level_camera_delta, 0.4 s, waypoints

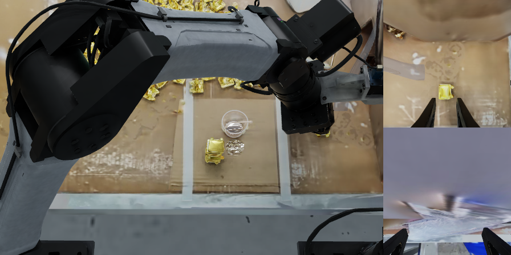R 530 480 216, 3 56 83, 100 -4 -1, 94. L 193 684 336, 48 88 -3, -4 -1 -100, 28. Camera 721, -1 90 43, 100 1 0

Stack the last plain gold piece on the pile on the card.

R500500500500500500501 L505524499501498497499
